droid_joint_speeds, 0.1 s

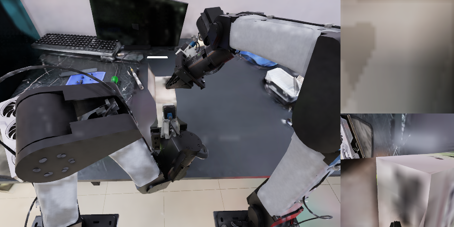R joints 16 98 81 -52 -43 24, 334 -13 186, 7 73 -68, 5 -69 -72, 0. L joints -64 109 29 56 -67 -23, 287 -6 83, 98 8 -16, 9 -100 0, 58. Camera -80 -1 554, 64 -3 -77, -3 -100 1

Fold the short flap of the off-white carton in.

[0.00, 0.01, 0.02, -0.05, 0.00, 0.00, 1.00, 0.00, 0.04, -0.01, 0.09, -0.02, 0.07, 0.49]
